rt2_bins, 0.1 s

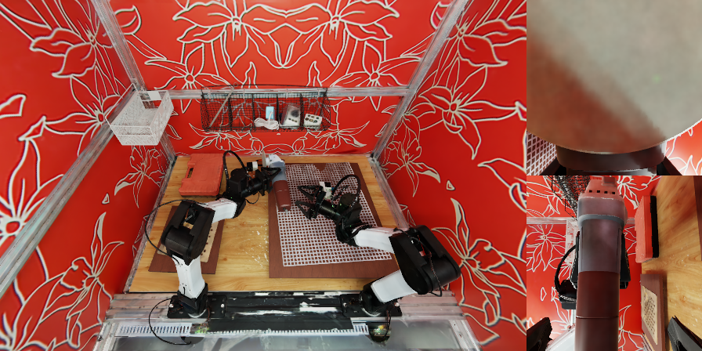R 333 -72 194, 53 85 -3, -3 -1 -100, 92. L 430 10 207, 52 -85 -6, 2 -6 100, 58. Camera -136 63 872, 65 1 -76, 0 -100 -1

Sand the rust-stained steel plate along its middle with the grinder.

0 128 128 128 128 128 128 10 128 128 128 128 128 128 208
